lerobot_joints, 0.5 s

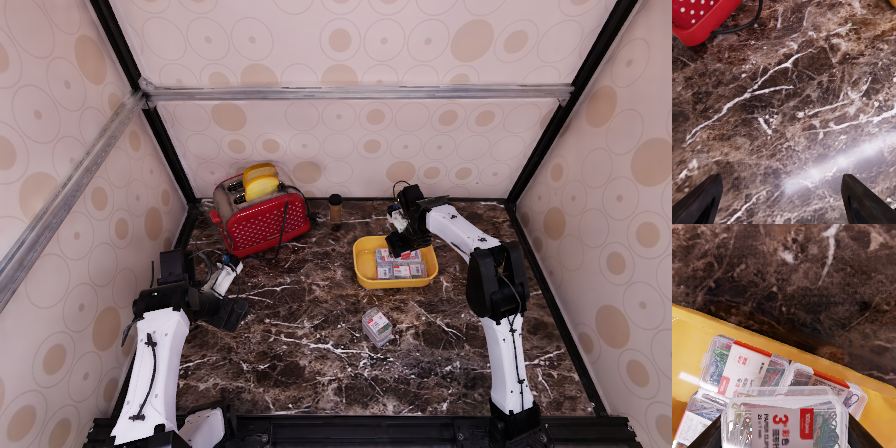R joints 18 132 112 -55 -2 -6, 482 -143 64, 23 10 -97, 40 -92 0, 69. L joints 13 62 53 -58 18 34, 243 306 173, 44 -22 -87, -43 -90 1, 87. Camera -123 64 895, 65 -1 -76, 0 -100 0
{"right_j1.pos": 18.2, "right_j2.pos": 132.3, "right_j3.pos": 112.2, "right_j4.pos": -55.3, "right_j5.pos": -1.8, "right_j6.pos": -5.7, "right_grip.pos": 73, "left_j1.pos": 12.5, "left_j2.pos": 62.0, "left_j3.pos": 53.1, "left_j4.pos": -57.8, "left_j5.pos": 17.7, "left_j6.pos": 34.5, "left_grip.pos": 93}

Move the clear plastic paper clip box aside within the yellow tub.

{"right_j1.pos": 18.3, "right_j2.pos": 131.3, "right_j3.pos": 109.8, "right_j4.pos": -50.1, "right_j5.pos": 4.6, "right_j6.pos": 12.8, "right_grip.pos": 61, "left_j1.pos": 12.5, "left_j2.pos": 62.0, "left_j3.pos": 53.1, "left_j4.pos": -57.8, "left_j5.pos": 17.7, "left_j6.pos": 34.5, "left_grip.pos": 93}
